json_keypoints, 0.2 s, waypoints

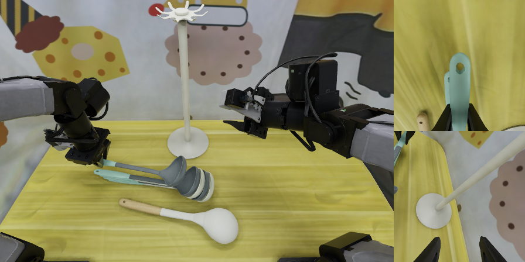R 310 -113 215, 56 70 -44, 77 -24 60, 49. L 267 241 70, 4 2 -100, 98 -21 4, 19. Camera -55 -26 552, 67 -1 -75, -1 -100 0
{"right": {"points": [242.6, -197.5, 266.9, 283.4, -104.7, 193.9, 336.2, -121.2, 235.2]}, "left": {"points": [261.9, 238.5, 189.8, 286.3, 237.0, 70.7, 247.8, 245.3, 69.2]}}

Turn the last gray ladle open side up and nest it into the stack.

{"right": {"points": [242.6, -197.3, 266.9, 283.1, -104.4, 193.7, 336.6, -121.2, 235.5]}, "left": {"points": [256.3, 237.8, 186.8, 265.9, 241.1, 66.8, 246.3, 245.1, 67.0]}}
